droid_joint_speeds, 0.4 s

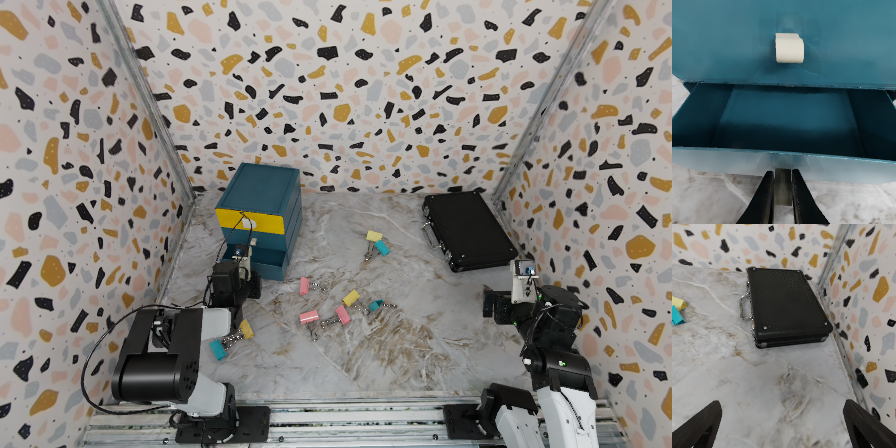R joints -13 27 32 -32 -4 -12, 233 -346 210, 88 -14 -46, -7 -98 16, 89. L joints 0 85 22 31 4 4, 369 294 65, 85 -6 -52, -8 -100 -1, 12. Camera -147 76 874, 66 -3 -75, -1 -100 3

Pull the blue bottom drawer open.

[0.00, 0.00, 0.00, 0.00, 0.00, 0.00, 0.00, 0.05, -0.41, 0.03, -0.65, 0.00, 0.03, 1.00]
